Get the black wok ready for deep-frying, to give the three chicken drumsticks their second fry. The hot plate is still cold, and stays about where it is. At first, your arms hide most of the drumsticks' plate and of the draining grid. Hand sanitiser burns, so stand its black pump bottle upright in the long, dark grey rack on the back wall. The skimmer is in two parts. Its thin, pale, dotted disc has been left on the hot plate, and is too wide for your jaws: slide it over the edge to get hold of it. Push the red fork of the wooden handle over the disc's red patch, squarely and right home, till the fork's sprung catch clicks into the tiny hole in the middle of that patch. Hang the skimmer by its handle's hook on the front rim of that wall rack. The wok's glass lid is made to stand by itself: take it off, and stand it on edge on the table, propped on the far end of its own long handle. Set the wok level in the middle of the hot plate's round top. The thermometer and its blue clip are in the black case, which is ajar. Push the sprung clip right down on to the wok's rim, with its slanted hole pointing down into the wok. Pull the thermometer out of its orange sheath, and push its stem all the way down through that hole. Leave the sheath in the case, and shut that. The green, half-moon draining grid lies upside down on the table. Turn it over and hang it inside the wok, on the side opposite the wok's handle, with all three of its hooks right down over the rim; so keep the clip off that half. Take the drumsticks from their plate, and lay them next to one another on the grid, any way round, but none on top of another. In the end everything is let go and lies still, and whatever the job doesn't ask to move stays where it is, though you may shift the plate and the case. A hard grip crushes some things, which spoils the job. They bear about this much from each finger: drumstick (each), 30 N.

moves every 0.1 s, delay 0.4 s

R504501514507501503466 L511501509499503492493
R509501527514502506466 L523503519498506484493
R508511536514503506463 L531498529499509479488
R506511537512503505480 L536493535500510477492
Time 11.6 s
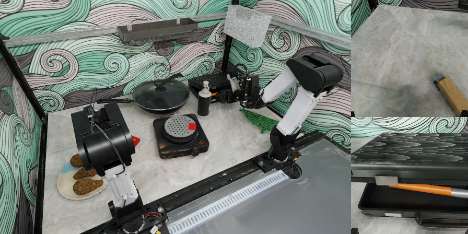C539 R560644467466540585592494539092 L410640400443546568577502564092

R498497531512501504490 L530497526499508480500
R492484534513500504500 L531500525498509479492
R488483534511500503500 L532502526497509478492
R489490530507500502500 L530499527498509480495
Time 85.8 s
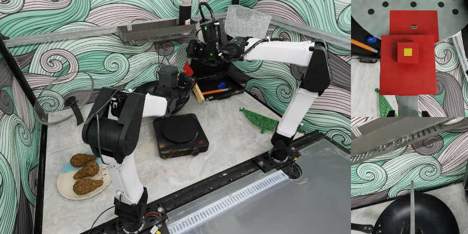C539 R508581455456531584589529535004 L515599433556512582539409488022

R497502497 L493491516
R496503496 L493492512
R497503497 L496493508
R498503497 L497494506
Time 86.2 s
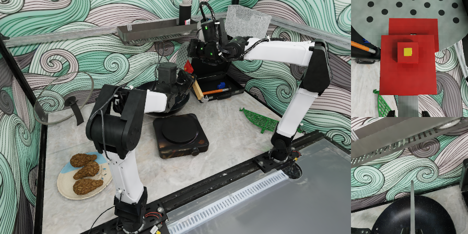C539 R509581456459530586590529533004 L515598436558513580538408487022

R499503498 L497494506
R499503498 L497493506
R499502498 L497493506
R500502499 L499494502
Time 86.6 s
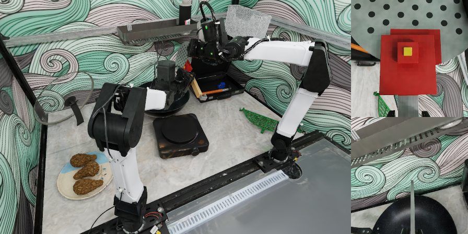C539 R509581456457530585589529534004 L514598438558513580538408487022

L501496498
L502497496
L503499493
L503500491
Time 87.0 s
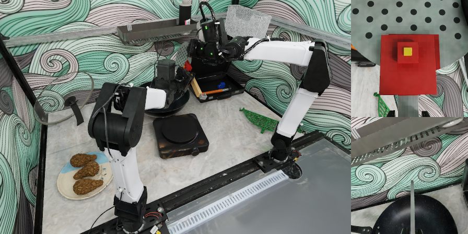C539 R508581455457531585589529535004 L513597439558514581538408488022

L503501489
L502500489
L502499490
R501498501 L502498491
R501498501 L502498491
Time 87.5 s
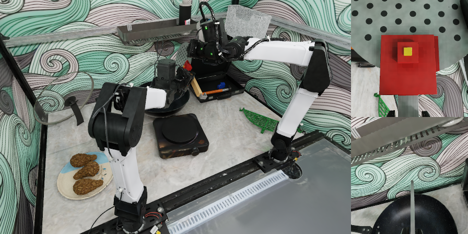C539 R508581455457531585589529535004 L514598439557514581539408488022

R501498501 L502498491
R501498501 L502498491
R501498502 L503498492
R503498503 L503498494
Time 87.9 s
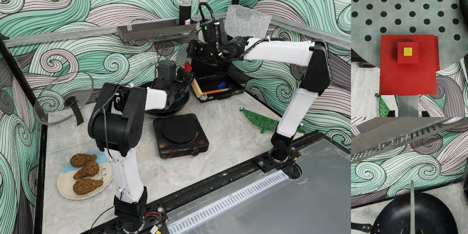C539 R508582455456532584589529535004 L514598439556514582539409489022

R503498503 L503498496
R503498503 L503498497
R503498503 L503497498
R503498503 L503497498
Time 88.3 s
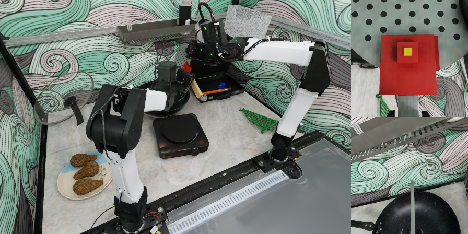C539 R507582454455532583588529536004 L513598437554514583539409489022

R502498503 L503498498
R502499502 L502498499
R502499502 L502498499
hold
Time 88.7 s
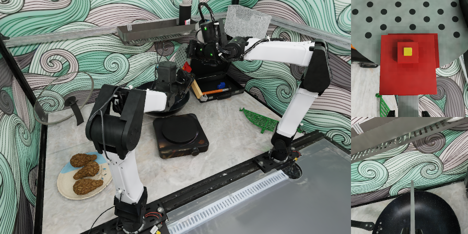C539 R507582454455532583589529536004 L513598437555514583539408489022

hold
hold
hold
hold
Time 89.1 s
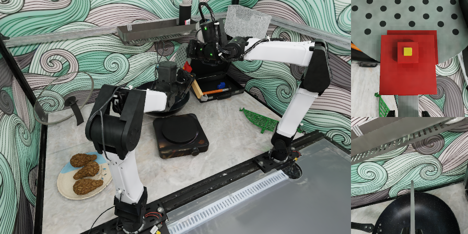C539 R508581454456532584589529536004 L513598437555513582539408489022

hold
hold
L499497501500501501490
L499495501500502501490
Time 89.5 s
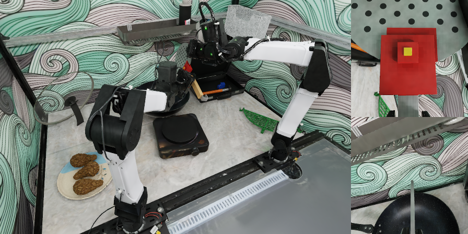C539 R508581455456531584589529535004 L514598436556513582538408489022

L499496501
L498496501
R498500498 L497495505
R498500498 L495495508
R498500498 L495494510
R498500498 L495494512
R498501498 L494496512
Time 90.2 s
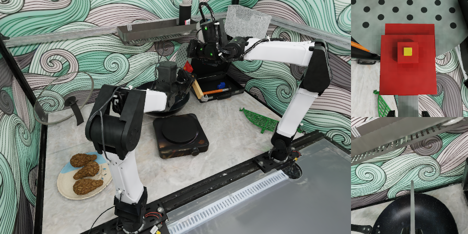C539 R508581455457531585589529535004 L514598436557513581538408488022

R498502497 L493499514
R498503497 L492500516
R498503498 L492499517
R498503498 L492500516501497502490
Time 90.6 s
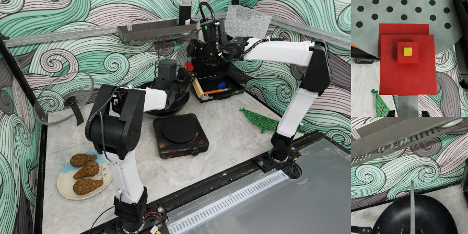C539 R508581455457530585589529534004 L515596436559513580538408488022

R498503498 L491500515501497502490
R498503497 L491500514501496502490
R498503497 L491500514501496502490
R498503498 L491500514501496501490
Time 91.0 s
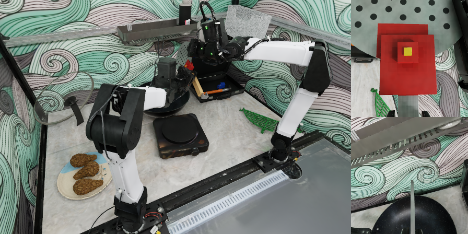C539 R509581456458530586590529534004 L515595437560514579538408488022

R498502498 L491501512501496501490
R498502498 L493502509500497501490
R498502498 L493502506
R498502498 L494502505
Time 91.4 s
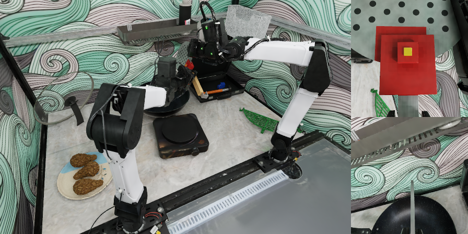C539 R509581456458530585590529534004 L515595438560514579538408487022

R498502498 L495502504
R498502498 L495502504
R498502498 L495502504
R498502498 L495502503
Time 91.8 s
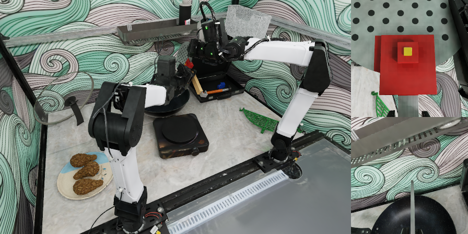C539 R509581456458531585590529534004 L515595439560514579539409487022

R498502498 L495503503
R498502498 L496502503
R498502498 L496502502
R499502498 L496501502
R499502498 L497500501
R499502499 L497500501
R499502499 L498500501
R499502499 L498500501
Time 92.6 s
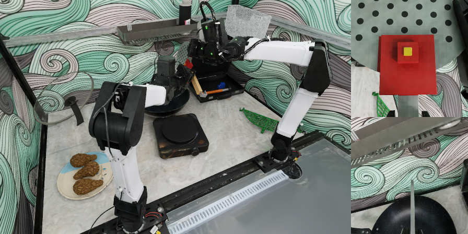C539 R509581456458530585589529534004 L514595440559514579539409487022

R499502499 L498500501
R499502499
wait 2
L500499498
L501500497
L501501495
